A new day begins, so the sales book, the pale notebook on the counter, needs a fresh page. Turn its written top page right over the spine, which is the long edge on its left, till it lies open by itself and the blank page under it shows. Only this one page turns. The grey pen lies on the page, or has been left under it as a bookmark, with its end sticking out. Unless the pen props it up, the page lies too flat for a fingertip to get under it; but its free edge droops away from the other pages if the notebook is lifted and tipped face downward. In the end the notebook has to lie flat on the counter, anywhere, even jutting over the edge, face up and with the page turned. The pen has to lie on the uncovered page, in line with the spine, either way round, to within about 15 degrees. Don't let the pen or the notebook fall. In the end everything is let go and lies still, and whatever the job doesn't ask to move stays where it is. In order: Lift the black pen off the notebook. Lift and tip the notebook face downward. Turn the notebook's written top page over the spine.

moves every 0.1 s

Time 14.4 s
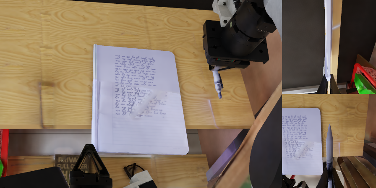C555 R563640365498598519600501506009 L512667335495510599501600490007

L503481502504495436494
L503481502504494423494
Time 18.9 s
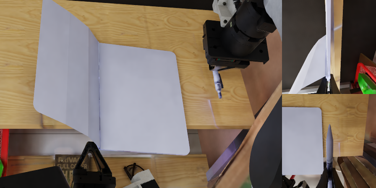C555 R563640365498598519600501506009 L513666336495508600497600492006

L501508500
L500506500
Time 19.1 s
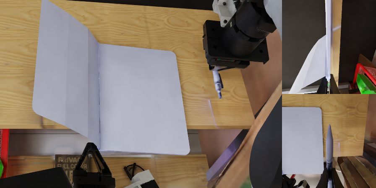C555 R563640365498598519600501506009 L513666336495508600498600492006

L500504500
L500503500
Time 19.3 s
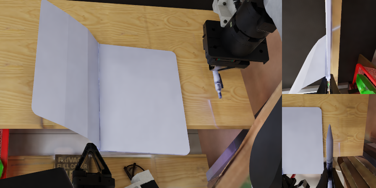C555 R563640365498598519600501506009 L513667336495508600499600492006

L500502500
L500502500
L500502500
L500502500
L501502500
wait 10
